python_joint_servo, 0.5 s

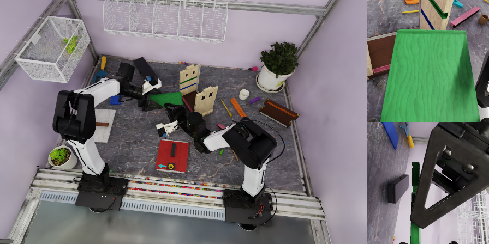R joints 49 108 42 62 -2 -91, 329 70 151, 65 76 -8, 2 9 100, 31. L joints -7 104 72 -33 54 57, 376 117 142, 13 -84 -53, -98 -19 7, 78. Camera -160 -30 888, 50 3 -87, 10 -100 2
right.servo_j([0.846, 1.892, 0.729, 1.079, -0.033, -1.596])
right.gripper.move(0.031)
left.servo_j([-0.128, 1.821, 1.252, -0.573, 0.944, 0.987])
left.gripper.move(0.078)

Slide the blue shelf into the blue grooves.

right.servo_j([0.851, 1.961, 0.813, 1.030, -0.003, -1.585])
right.gripper.move(0.032)
left.servo_j([-0.128, 1.821, 1.252, -0.573, 0.943, 0.987])
left.gripper.move(0.037)
